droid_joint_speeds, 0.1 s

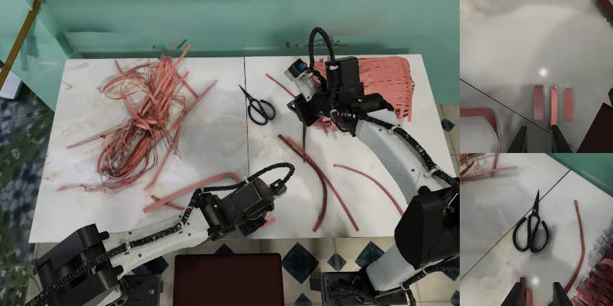R joints 13 104 83 -31 -18 -21, 453 -148 160, 50 43 -75, 65 -76 0, 27. L joints -62 97 59 -21 -1 -2, 196 -45 72, 26 -44 -86, -86 -51 0, 21. Camera 29 28 888, 36 -1 -93, -1 -100 0

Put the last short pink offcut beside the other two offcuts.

[0.00, 0.00, 0.00, 0.00, 0.00, 0.00, 0.71, 0.03, -0.41, -0.19, -0.27, 0.05, 0.07, 0.79]
